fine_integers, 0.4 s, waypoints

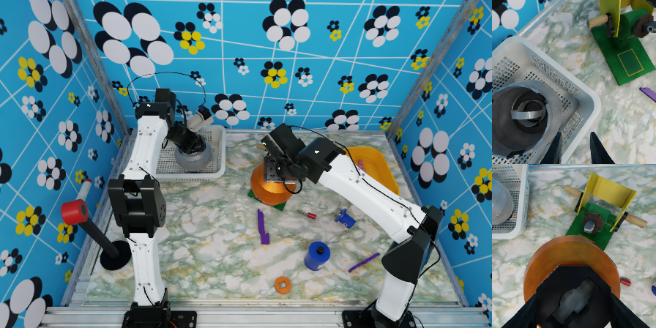R 354 -24 245, 56 10 -83, 4 -99 -9, 66. L 489 222 201, 31 -48 -82, -77 -63 8, 29. Camera -126 86 876, 62 -2 -78, -1 -100 2
35369,-2350,24483,-29087,-228,-8876,6628,48910,22189,20071,24730,-11296,7264,2918

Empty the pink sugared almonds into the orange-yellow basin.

35288,2859,23049,-29041,-2409,-8585,2525,51622,24134,16629,25382,-12553,6908,2976
